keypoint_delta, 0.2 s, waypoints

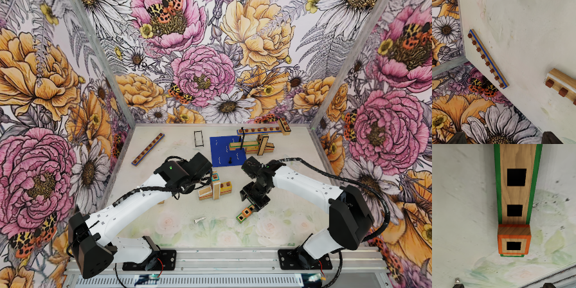R 147 782 315, -24 96 -13, 62 4 -78, 57. L -148 636 391, -33 67 66, 13 73 -67, 54. Camera 866, 1 77 64, 100 -1 0

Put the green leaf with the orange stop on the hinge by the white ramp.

R501501495504504499509499492 L499497500502502501499494505
